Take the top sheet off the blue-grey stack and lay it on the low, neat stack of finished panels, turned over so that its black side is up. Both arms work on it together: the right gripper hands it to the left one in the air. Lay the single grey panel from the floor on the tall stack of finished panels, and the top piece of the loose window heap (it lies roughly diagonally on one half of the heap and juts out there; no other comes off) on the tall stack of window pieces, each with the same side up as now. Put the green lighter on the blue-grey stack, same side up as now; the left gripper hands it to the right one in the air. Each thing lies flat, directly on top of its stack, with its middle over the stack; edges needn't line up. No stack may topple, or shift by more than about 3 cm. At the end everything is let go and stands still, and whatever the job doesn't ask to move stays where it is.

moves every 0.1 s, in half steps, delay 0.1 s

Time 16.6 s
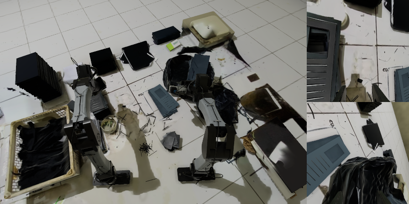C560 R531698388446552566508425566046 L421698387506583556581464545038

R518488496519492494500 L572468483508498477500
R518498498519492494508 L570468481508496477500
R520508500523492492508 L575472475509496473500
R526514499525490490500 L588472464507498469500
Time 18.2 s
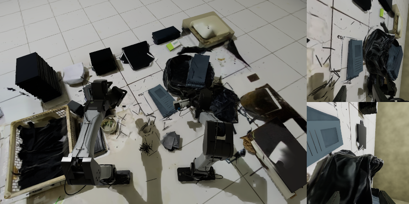C560 R537712386444529578486404525053 L457686367539565565555426540038

R513618471494498497500 L512504497
R511604467498498498500 L512502499
R511596467498498498500 L510502499
R512574477494500499500 L506502501
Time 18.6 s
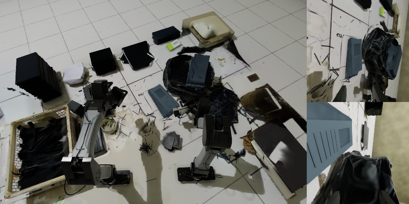C560 R537726381444527578483404521053 L458686367541565565554426540038

R507566487492500501500 L504502500
R505560492
R505566492494500501500
R503564490492500501500
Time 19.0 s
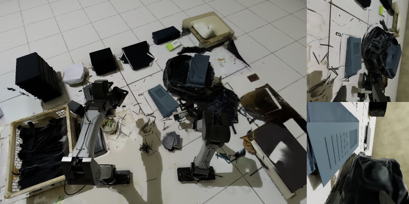C560 R537730380444527578482404520053 L459686366541564564553426540038

R503556492492500501500
R503548492492500503500
R500546496492502503500
R500546498492502503500
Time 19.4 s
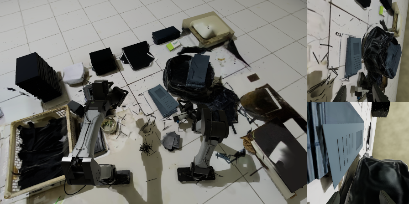C560 R537734380444527578481404519053 L459686366541564564553426540038

R500548500490502503500
R500548500490502503500
R502540502492502503500
R502532502494502503500
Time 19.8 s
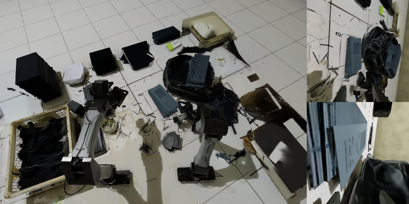C560 R537738379444528578481404520053 L459686366541564564553426540038

R502528502494502503500
R502526502494502503500
R502528502492502503500
R502528502492502503500
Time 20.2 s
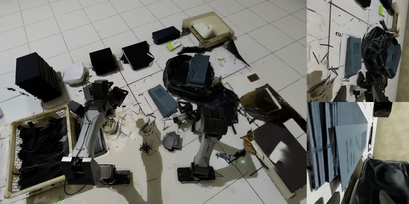C560 R537738379444527578481404520053 L459686366541564564553426540038

R502520504494502503500
R503508506
R503500508
R501496506
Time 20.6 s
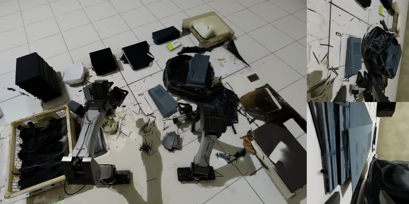C560 R537742379444530577482404524053 L459686367541565564553426540038

R502498504
hold
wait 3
R497502506
R493502511
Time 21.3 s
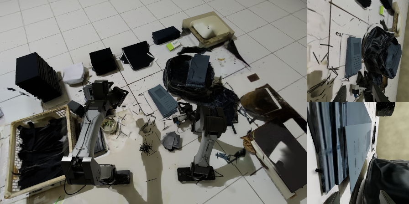C560 R537741380444529578483404523053 L459686367541565564553426540038

R486502519
R482500522
R480502524
R480504524
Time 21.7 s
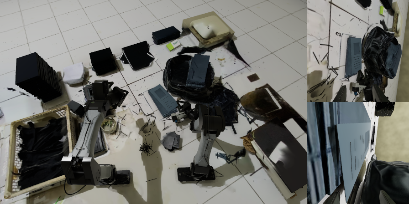C560 R535741383444528578482404522053 L459686367541565564553426540038

R480506524
R480508522
R487506515
R495508506
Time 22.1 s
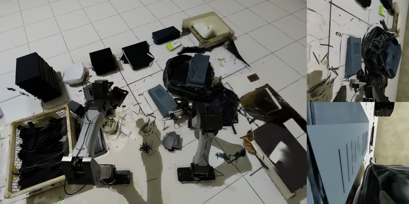C560 R531740388444528578482404521053 L459686367541565564553426540038

R500508500
R500508498
R500506496498500502485
R500504496500500502485
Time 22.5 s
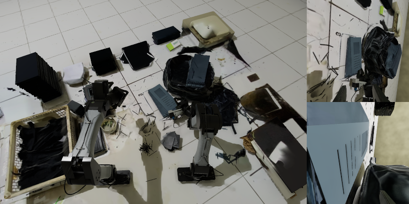C560 R532741388444528578482404522046 L459686367541565564553426540038

R503500494502500504474
R503492492506500505481
R505494488507500507472
R504500484507498509480
